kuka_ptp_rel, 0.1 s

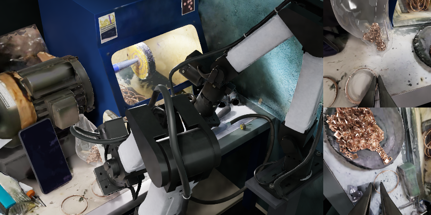R joints 16 87 37 -20 -5 -55, 276 -118 16, 30 19 -94, 91 -34 23, 16. L joints -13 70 14 4 3 -4, 256 147 16, 59 -17 -79, -19 -98 7, 5. Camera -409 531 807, 62 -50 -60, -62 -78 0

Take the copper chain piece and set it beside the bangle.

R: GRIP(16.1)
L: PTP_REL {A1 -0.57, A2 -0.03, A3 -0.09, A4 0.13, A5 -0.39, A6 -0.12}
L: GRIP(0.0)
